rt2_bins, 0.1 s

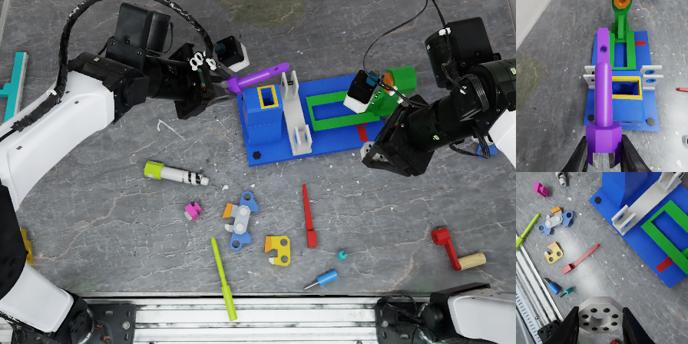R 248 -182 185, 4 43 -90, 83 -52 -21, 39. L 378 50 151, 26 -71 -65, -96 -25 -12, 29. Camera 3 6 815, 32 -1 -95, -1 -100 1

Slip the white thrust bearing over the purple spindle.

0 136 130 136 135 127 128 255 126 119 129 123 125 124 255
